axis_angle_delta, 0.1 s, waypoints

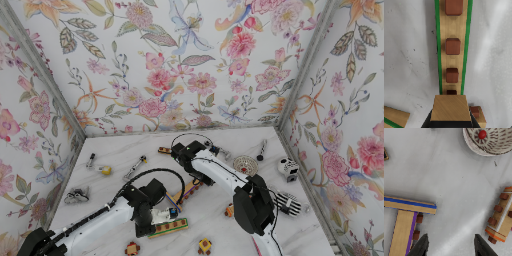R 373 -113 113, 23 -42 -88, -63 -76 20, 49. L 205 137 68, 0 0 -100, -98 -19 0, 31. Camera -60 -28 866, 70 -3 -72, -6 -100 -2

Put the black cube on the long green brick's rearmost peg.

right position: 0.0 0.1 0.0; rotation: -0.14 0.63 0.76 0.5; gripper: 4.8
left position: -0.1 0.1 0.2; rotation: 0.48 0.80 -0.36 1.1; gripper: 0.0
